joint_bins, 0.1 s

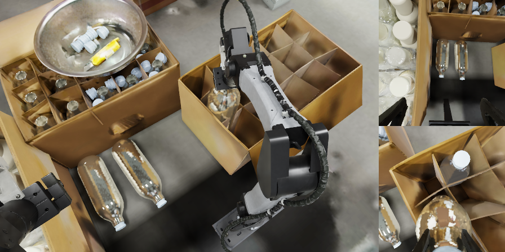R joints -25 95 75 -43 1 0, 365 -340 451, 40 -20 -90, -42 -91 2, 39. L joints 13 77 99 -84 7 10, 274 215 626, 48 -1 -87, 2 -100 2, 93. Camera 58 6 1127, 33 -22 -92, -56 -83 0

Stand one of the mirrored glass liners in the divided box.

128 130 119 139 128 128 79 128 128 128 128 128 128 255
